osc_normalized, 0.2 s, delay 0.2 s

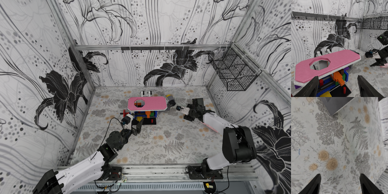R 386 -256 94, 59 14 -79, 78 -34 52, 68. L 243 109 260, 85 -53 6, -53 -85 0, 64. Camera -129 58 895, 64 0 -77, -1 -100 -1

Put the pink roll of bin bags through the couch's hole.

[-0.048, -0.117, -0.008, -0.104, 0.121, -0.145, -0.44, 0.000, 0.000, 0.000, 0.000, 0.000, 0.000, -0.37]
